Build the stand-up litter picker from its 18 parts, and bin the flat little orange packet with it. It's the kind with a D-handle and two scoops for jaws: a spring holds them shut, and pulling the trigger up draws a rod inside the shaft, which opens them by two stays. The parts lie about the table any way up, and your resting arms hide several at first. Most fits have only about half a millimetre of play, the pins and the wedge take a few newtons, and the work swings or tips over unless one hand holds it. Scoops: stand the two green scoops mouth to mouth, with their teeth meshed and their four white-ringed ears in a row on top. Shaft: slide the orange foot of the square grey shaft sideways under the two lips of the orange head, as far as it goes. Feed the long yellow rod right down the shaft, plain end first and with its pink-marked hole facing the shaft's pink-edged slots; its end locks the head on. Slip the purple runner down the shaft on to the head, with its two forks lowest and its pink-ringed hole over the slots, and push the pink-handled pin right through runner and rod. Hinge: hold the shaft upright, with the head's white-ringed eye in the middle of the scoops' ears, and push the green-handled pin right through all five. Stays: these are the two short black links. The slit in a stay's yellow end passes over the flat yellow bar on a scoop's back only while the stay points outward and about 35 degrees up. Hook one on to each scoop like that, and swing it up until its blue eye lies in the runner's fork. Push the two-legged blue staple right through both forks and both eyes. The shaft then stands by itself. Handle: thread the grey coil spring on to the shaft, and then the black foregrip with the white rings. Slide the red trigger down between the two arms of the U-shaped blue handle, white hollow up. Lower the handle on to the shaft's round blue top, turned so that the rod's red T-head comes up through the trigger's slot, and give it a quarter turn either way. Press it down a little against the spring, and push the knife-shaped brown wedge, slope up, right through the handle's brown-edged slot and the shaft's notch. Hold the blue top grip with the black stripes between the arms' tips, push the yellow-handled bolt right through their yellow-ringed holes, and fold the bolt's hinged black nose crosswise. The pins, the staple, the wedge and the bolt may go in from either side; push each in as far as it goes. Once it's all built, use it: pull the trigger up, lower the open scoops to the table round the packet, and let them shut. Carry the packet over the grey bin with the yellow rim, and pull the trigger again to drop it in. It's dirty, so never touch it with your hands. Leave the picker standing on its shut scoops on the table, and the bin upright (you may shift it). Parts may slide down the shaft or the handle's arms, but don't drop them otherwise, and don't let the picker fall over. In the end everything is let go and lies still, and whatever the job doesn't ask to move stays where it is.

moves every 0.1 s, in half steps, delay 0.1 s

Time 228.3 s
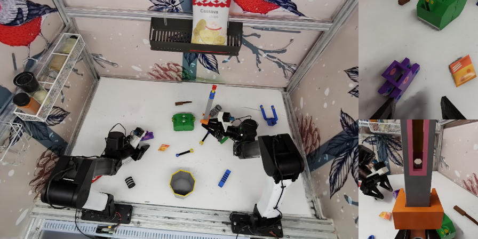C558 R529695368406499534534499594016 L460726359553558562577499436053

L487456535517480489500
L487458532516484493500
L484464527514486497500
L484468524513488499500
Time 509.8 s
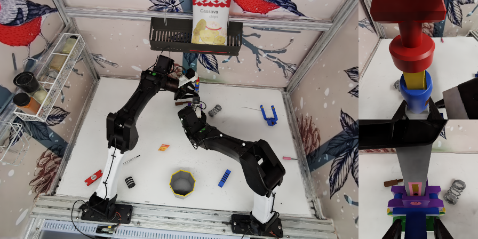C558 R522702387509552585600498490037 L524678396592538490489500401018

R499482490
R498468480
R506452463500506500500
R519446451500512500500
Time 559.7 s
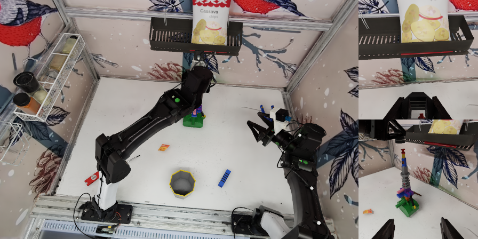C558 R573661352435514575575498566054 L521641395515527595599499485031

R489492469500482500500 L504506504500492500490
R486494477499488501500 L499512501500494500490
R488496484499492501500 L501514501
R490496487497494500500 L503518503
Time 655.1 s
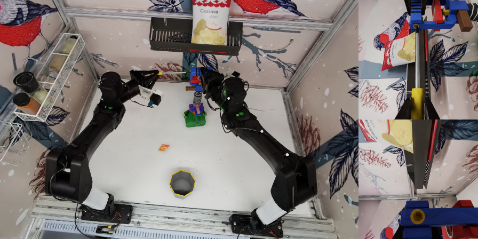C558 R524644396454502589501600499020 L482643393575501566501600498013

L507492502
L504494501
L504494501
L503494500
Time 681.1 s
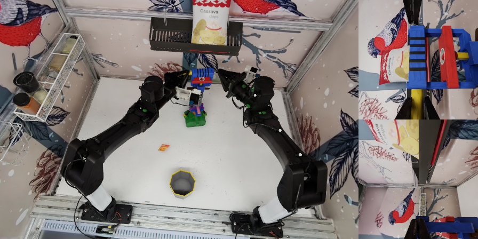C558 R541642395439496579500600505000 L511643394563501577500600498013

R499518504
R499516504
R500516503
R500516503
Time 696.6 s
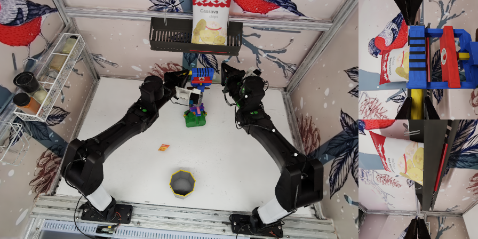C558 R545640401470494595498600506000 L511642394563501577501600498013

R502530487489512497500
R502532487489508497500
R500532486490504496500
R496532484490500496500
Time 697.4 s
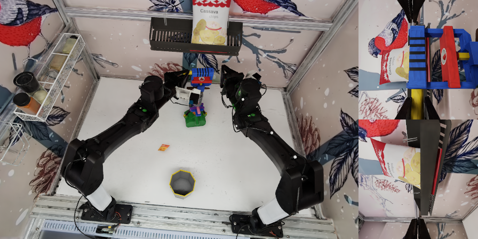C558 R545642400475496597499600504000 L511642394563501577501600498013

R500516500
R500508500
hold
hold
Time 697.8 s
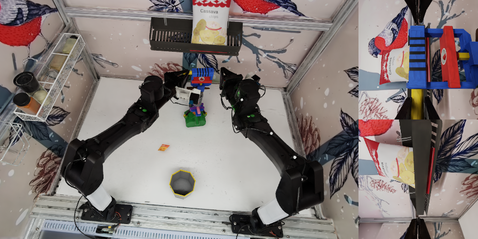C558 R545644399475499597500600501000 L511642394563501577501600498013

hold
hold
R500496500
hold
R500496500
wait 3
R496494501
R491492505
R486492508500496500500
R483492511500492500500
R480494514500488500500
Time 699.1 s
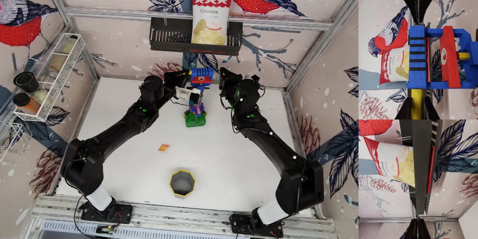C558 R544643399475498597500600502000 L510642394563501578500600498013

R477502517500486500500
R476512518499482499500
R477520519496482499500
R478518521496480499500
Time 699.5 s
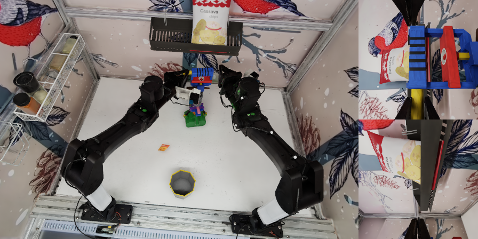C558 R541641400469497595500600503000 L510642394563501578500600498013

R480514519497480497500
R481516518496480499500
R483518517496480499500
R480520514496480499500
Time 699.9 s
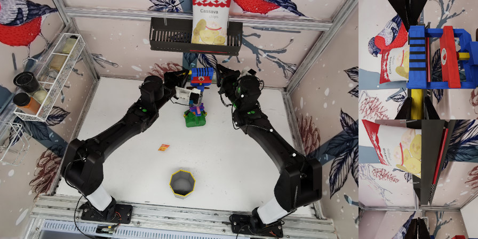C558 R539641400461497592500600503000 L510642394563501578500600498013

R481520512496480499500
R486520514496484499500
R488520514496488499500
R493520515496492499500
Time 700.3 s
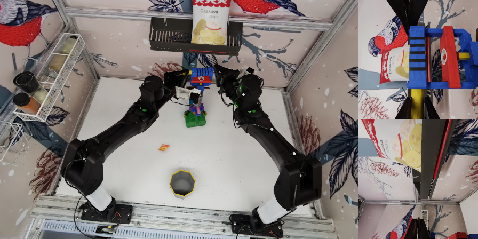C558 R537641400455497589500600504000 L510642394563501578500600499013

R495520515496496499500
R497520517494496500500
R497520517
R498520516
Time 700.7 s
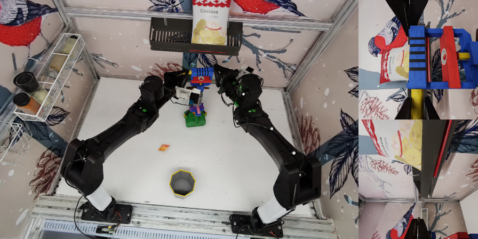C558 R537640401454496589500600504000 L510642394562501578500600499013

R500520508
R501520507
R503520506 L503500497
R501520504 L503500497
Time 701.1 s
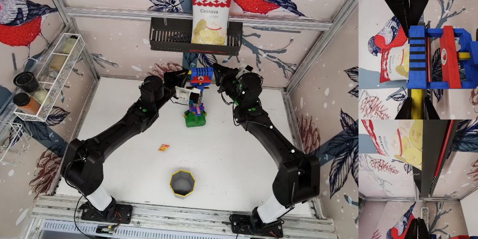C558 R536640401452496588499600504000 L510642394562501578500600499013

R501520504
R501518504
R501518504
R500518503
R501516501
R503516503
R501514501
R501514501
R501514501
R501514501
R501512501
R501512501
R501512501
R501512501
R501512501
R501510501
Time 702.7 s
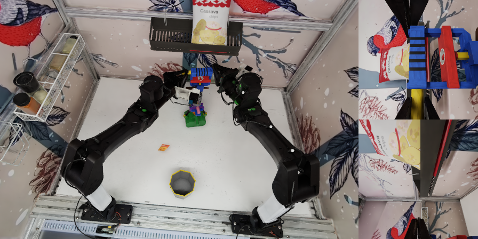C558 R536641401452496588499600503000 L510643394562502578500600498013

R501510501
R501508501
R501508501
R501508501
R501508501
R501506501
R501506501
R501506501
R501506501
R501506501
R501506501
R514506500
R527504499
R537504492499496499500
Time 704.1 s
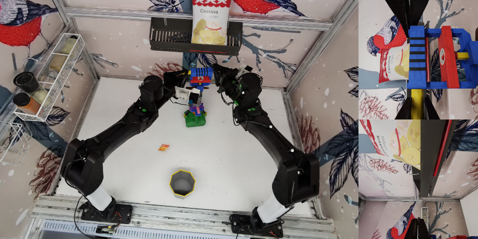C558 R537641401453496588499600504000 L510643394562502578500600498013

R543506487499490499500
R532502475499482499500
R515498464500476497500
R488442450517470503500 L496502504
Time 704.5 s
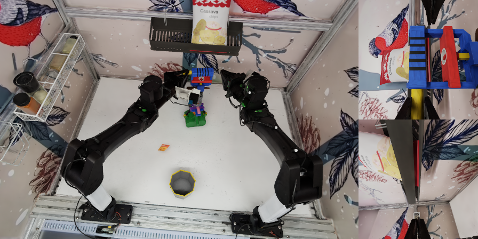C558 R548658402455514588502599485000 L511642393564501577501600499013

R476382446537470506500 L494502506499494501490
R471356453547472508500 L494502506499494501490
R474344458549478508500 L494502506499494501490
R477336464552482508500 L496502504
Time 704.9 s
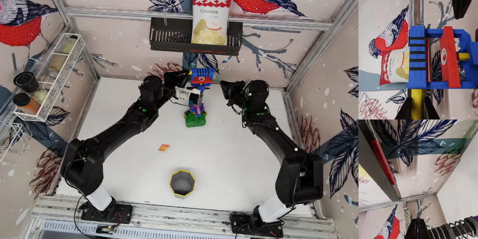C558 R547664399449520584503598479000 L510642394564501577501600499013

R481336466552484508500 L497502503
R482338467552486508500
R482338467552486508500
R485346473549488508500
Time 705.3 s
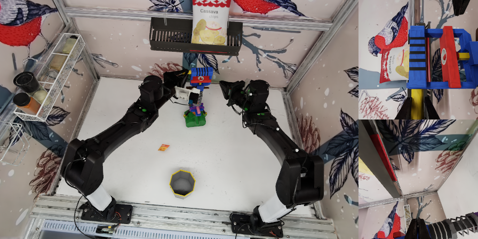C558 R546660398447517583502598482000 L510642394563501578501600499013

R489370474545488507500
R493402484535492505500
R496436487525494503500
R500458489518494502500
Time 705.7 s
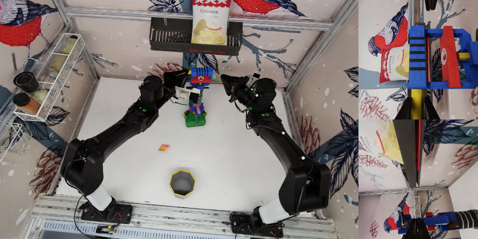C558 R544648394442506581501600494000 L510642394562501578501600498013

R503464486517494503500
R505466482516494502500
R503470483516496502500
R500478489513498502500
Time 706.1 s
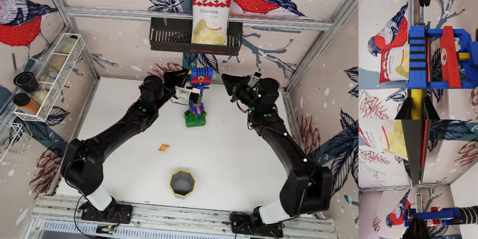C558 R545645392439504579501600496000 L510642394563501578500600498013

R501484496513498502500
R501486501511500500500
R501486501511500500500
R503486503511502500500
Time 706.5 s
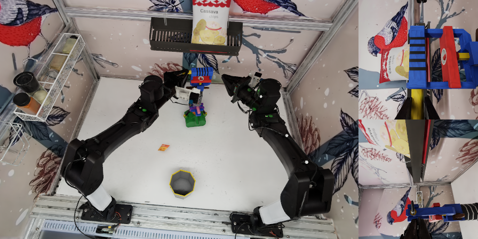C558 R545645391438503579500600497000 L510642394563501578500600498013

R503488503510502502500
R503490503510502502500
R503492503507502502500
R503494503
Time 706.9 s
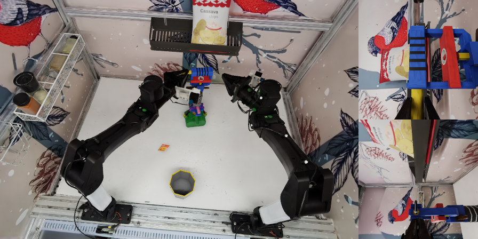C558 R545644391438499579500600501000 L510642394563501578500600498013

hold
hold
R501504501
R499506501
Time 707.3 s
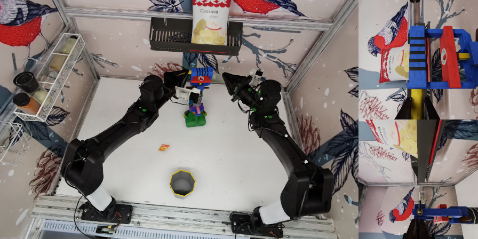C558 R545643391438498579500600503000 L510642394563501578500600498013

R499506501
R499506501
R500504500
R500504500
R500504500
R500504500507500487500
R500504500518500472500
R499504501528502460500
R500504500533502454500
R500504500536502451500
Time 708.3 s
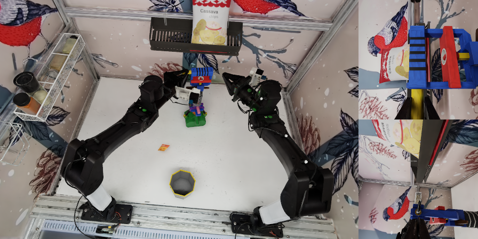C558 R545643391438498579513598512000 L510642394563501578500600498013

R501504501536502448500
R500502508538502447500
R498500516539502446500
R498500524538504447500
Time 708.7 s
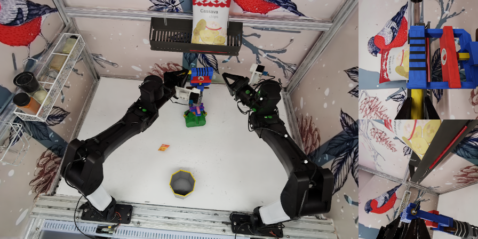C558 R545643391438499579535589529000 L510642394563501578500600498013

R499500531536506446500
R501496533536508446500
R502494534536508446500
R501494533536510446500
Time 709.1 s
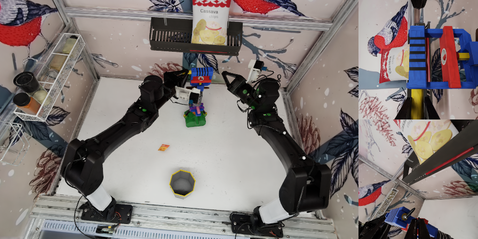C558 R546644395441500580555572541000 L510642394563501578500600498013

R499496534536510446500
R497500531534512446500
R494498531534512446500
R480496525532516444500
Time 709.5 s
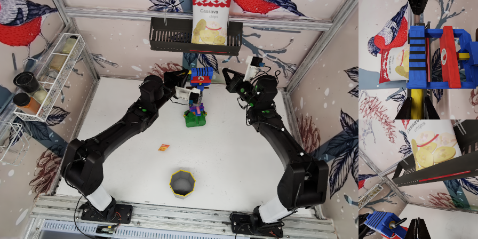C558 R546644399445501583573549548000 L510642394563501578500600498013

R470494521531518445500
R476496515522516459500
R483496514522518459500
R491498514523522458500
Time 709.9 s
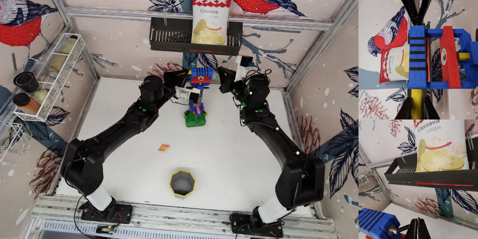C558 R542643400451501587584526548000 L510642394563501578500600498013

R487498515525522457500
R483498514523520458500
R483498514518512469500
R477498511512504480500
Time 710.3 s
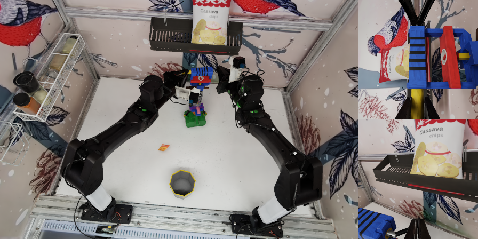C558 R541643401460500592591505540000 L510642394562501578500600498013

R479498509507498490500
R473496507504494493500
R469492505504492496500
R470488504506492497500
